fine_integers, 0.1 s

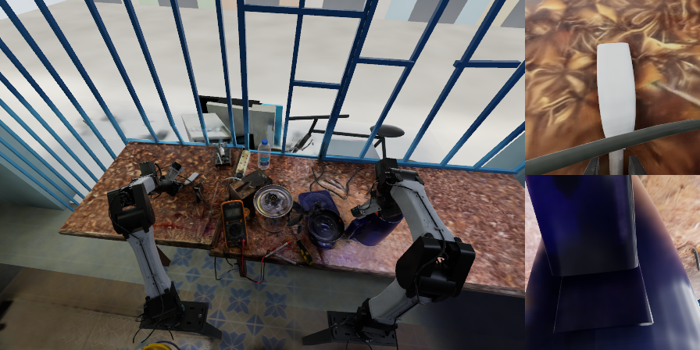R 347 -415 187, 14 -41 -90, 98 21 6, 15. L 533 449 20, 60 -36 -71, -51 -86 1, 23. Camera -83 30 858, 65 2 -76, 6 -100 2
34654,-41503,18664,17382,21171,-3344,1481,53332,44884,1953,26351,-7159,10759,2274

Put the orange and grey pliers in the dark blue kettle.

34648,-41502,18662,17381,21174,-3347,0,53333,44885,1955,26351,-7159,10760,2215
